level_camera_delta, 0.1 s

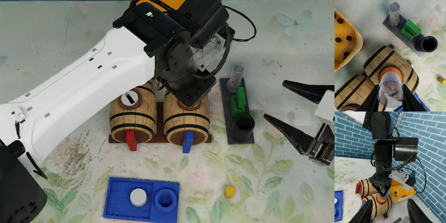R 160 430 238, -84 4 55, 49 -38 78, 51. L 42 567 347, 24 94 26, 69 3 -73, 33. Camera 730, 0 89 46, 100 0 0

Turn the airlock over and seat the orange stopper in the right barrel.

R500500500500500500501 L499505499499500501467
